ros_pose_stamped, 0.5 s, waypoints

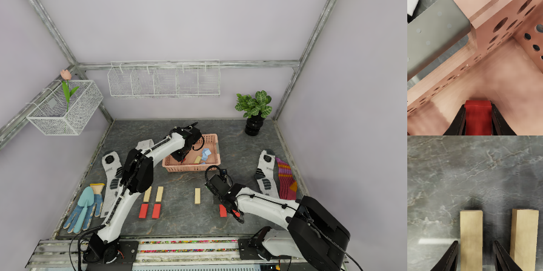R 214 -156 21, 41 0 -91, -1 -100 0, 43. L 438 78 22, 25 35 -90, 80 -60 -1, 29. Camera -50 -63 790, 64 -1 -77, -2 -100 0
right_pose: {position: {x: 0.2144, y: -0.1565, z: 0.0207}, orientation: {x: 0.978, y: -0.003, z: 0.209, w: 0.002}}
right_gripper: {position: 0.0430}
left_pose: {position: {x: 0.4377, y: 0.0784, z: 0.0218}, orientation: {x: -0.872, y: -0.437, z: -0.195, w: 0.105}}
left_gripper: {position: 0.0286}

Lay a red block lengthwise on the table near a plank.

right_pose: {position: {x: 0.2123, y: -0.1587, z: 0.0850}, orientation: {x: 0.976, y: 0.001, z: 0.219, w: -0.001}}
right_gripper: {position: 0.0496}
left_pose: {position: {x: 0.4269, y: 0.0704, z: 0.1129}, orientation: {x: -0.873, y: -0.426, z: -0.227, w: 0.065}}
left_gripper: {position: 0.0000}
